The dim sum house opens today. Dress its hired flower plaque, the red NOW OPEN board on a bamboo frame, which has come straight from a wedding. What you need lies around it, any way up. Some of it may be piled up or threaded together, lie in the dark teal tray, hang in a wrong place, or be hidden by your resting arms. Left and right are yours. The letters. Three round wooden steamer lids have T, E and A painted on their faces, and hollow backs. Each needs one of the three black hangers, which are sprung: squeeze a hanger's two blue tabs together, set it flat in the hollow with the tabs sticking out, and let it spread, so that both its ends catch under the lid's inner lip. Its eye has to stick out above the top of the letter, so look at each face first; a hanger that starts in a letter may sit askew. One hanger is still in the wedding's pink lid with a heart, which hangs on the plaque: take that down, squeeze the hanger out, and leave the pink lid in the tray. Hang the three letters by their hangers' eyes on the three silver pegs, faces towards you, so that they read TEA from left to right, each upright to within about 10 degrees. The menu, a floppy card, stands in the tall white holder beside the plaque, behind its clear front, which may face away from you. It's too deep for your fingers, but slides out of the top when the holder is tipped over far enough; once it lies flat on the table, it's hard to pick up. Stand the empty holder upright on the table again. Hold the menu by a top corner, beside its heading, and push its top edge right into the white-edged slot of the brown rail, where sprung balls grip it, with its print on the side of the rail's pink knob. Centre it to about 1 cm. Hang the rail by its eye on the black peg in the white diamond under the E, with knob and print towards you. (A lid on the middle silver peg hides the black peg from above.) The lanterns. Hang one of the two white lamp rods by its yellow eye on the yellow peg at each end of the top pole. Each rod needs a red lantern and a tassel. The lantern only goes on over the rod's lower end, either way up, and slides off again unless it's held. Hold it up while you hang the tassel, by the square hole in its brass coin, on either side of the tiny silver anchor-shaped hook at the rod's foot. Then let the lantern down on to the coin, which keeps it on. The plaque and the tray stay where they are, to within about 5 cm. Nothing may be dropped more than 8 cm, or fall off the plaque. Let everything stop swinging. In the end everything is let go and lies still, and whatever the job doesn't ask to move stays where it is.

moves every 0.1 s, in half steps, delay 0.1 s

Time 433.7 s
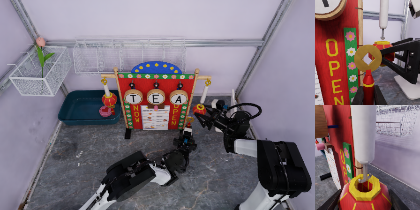C548 R549645379425501566566500575060 L536657364527475593596498472016

R500488500
R500490500
R500490500
R500488500
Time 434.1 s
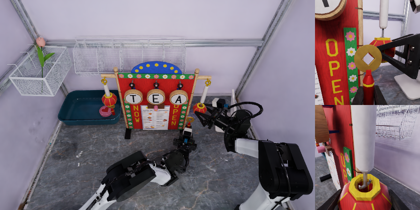C548 R549643379425501566566499575060 L536657364527475593596498472016

R500494500
hold
hold
R500506500
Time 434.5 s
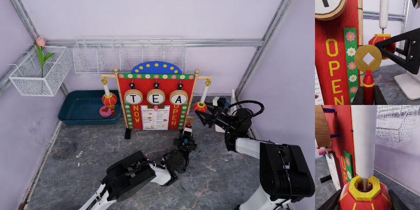C548 R549642379425501566566499575060 L536657364527475593596498472016

R500504500
hold
hold
hold
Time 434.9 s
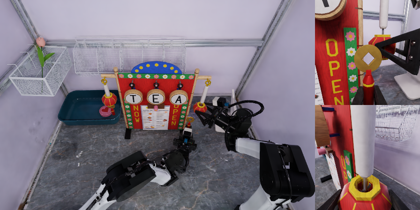C548 R549642379425501566566500575060 L536657364527475593596498472016

hold
R500498500
R500494500498500500490
R502484500
R502474500
R502466500
R502466500
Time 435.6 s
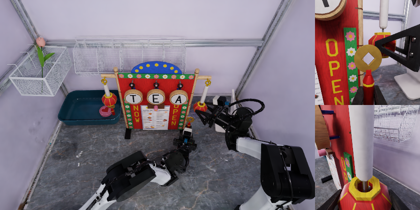C548 R549639379425501566566500575060 L536657364527475593596498472016

R502470500496500501490
R502472500
R502468500
R502466500
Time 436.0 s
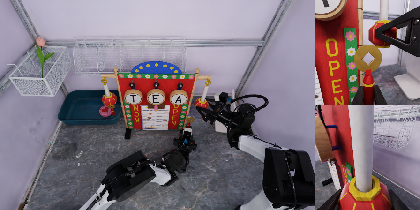C548 R549634379425501566566501575060 L536657364527475593596498472016

R502460498
R502454498
R502450498 L513498506
R502448500500500500490 L528496514502498502490
